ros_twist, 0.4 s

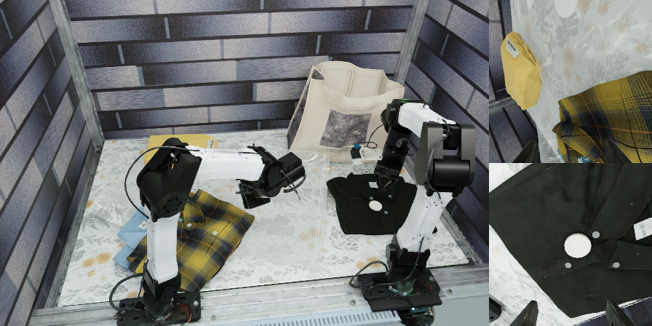R 263 -349 126, -2 1 -100, 82 -57 -2, 55. L 269 68 140, 70 25 -67, -64 -21 -74, 56. Camera -498 152 874, 76 -9 -64, -11 -99 0

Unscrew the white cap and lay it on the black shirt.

right_twist: {linear: {x: 0.000, y: 0.002, z: 0.000}, angular: {x: 0.00, y: 0.00, z: 0.00}}
right_gripper: {position: 0.056}
left_twist: {linear: {x: 0.000, y: 0.000, z: 0.000}, angular: {x: 0.00, y: 0.00, z: 0.00}}
left_gripper: {position: 0.057}
